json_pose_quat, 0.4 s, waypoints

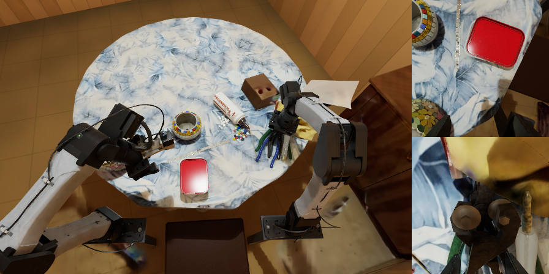R 370 -311 47, 14 -5 -99, -44 -90 -2, 45. L 165 154 228, 15 -38 -91, -93 -38 0, 61. Camera -88 17 867, 46 -3 -89, -2 -100 2
{"right": {"position": [0.370, -0.311, 0.047], "rotation": [0.007, 0.971, -0.227, 0.071], "gripper": 0.045}, "left": {"position": [0.165, 0.154, 0.228], "rotation": [0.116, 0.812, -0.545, 0.172], "gripper": 0.061}}

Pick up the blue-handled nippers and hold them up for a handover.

{"right": {"position": [0.365, -0.310, 0.044], "rotation": [0.011, 0.972, -0.226, 0.063], "gripper": 0.044}, "left": {"rotation": [0.116, 0.812, -0.545, 0.173], "gripper": 0.062}}
